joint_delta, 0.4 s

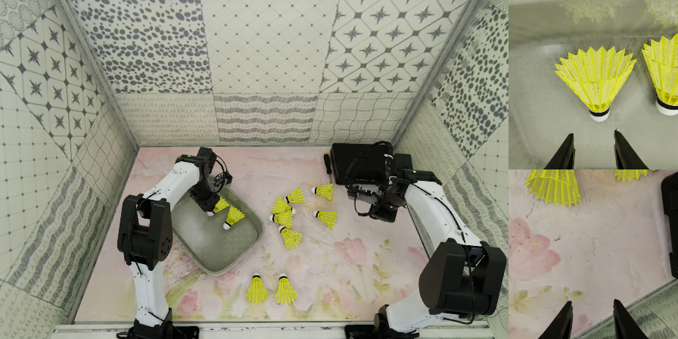R joints -7 90 75 -60 -2 -71, 332 -340 133, 24 0 -97, 88 -43 21, 38. L joints -14 115 94 -62 0 34, 399 212 67, 8 -2 -100, -73 -68 -4, 36. Camera -104 49 878, 64 0 -77, -1 -100 0

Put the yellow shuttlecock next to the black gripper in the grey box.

R595560538498511628499 L584504593403592582506
